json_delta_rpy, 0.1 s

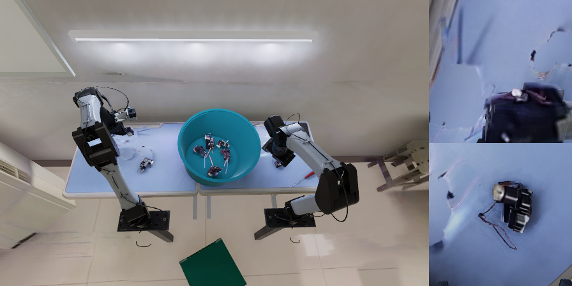R 244 -266 108, 12 -18 -98, -74 -67 3, 80. L 383 434 105, 2 -27 -96, -93 -35 8, 26. Camera -175 41 991, 49 -3 -87, -2 -100 2

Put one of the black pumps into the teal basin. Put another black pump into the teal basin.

{"right": {"position": {"x": -1.3, "y": -2.3, "z": -2.9}, "rotation": {"roll": 0.0, "pitch": 0.0, "yaw": -1.4}, "grip": 0.88}, "left": {"position": {"x": -0.5, "y": -0.1, "z": -0.6}, "grip": 0.00}}
